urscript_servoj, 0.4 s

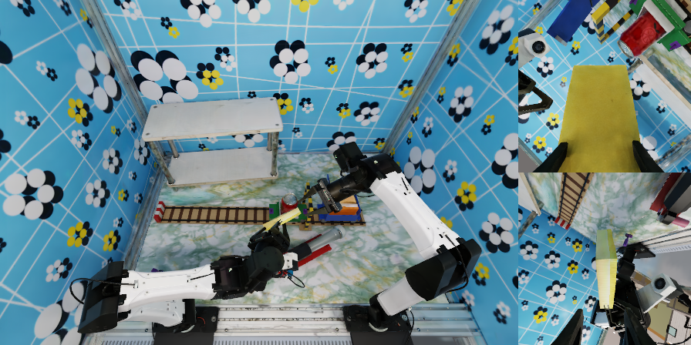R joints 21 92 96 -79 -51 79, 249 -71 289, -12 79 -61, -81 -43 -40, 42. L joints -77 68 43 2 -55 112, 210 19 254, 92 -32 -22, 6 67 -74, 55. Camera -115 62 894, 64 1 -77, 0 -100 -1
servoj([0.3584, 1.6064, 1.6756, -1.3782, -0.8838, 1.3840]) # right
rq_move(142) # right
servoj([-1.3388, 1.1841, 0.7572, 0.0403, -0.9672, 1.9591]) # left
rq_move(107) # left

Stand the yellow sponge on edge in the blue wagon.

servoj([0.3639, 1.5876, 1.6622, -1.3542, -0.8966, 1.3798]) # right
rq_move(141) # right
servoj([-1.3394, 1.1785, 0.7622, 0.0372, -0.9765, 1.9533]) # left
rq_move(135) # left
